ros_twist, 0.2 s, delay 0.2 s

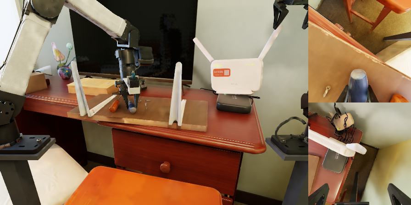R 278 -447 310, 45 0 -89, -1 -100 0, 95. L 207 97 48, -27 -9 -96, -28 96 -1, 27. Camera -408 1 289, 94 2 -35, 2 -100 -1

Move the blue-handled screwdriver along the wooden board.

right_twist: {linear: {x: 0.000, y: 0.000, z: 0.000}, angular: {x: 0.00, y: 0.00, z: 0.00}}
right_gripper: {position: 0.095}
left_twist: {linear: {x: 0.000, y: 0.001, z: -0.006}, angular: {x: -0.01, y: 0.02, z: -0.01}}
left_gripper: {position: 0.000}
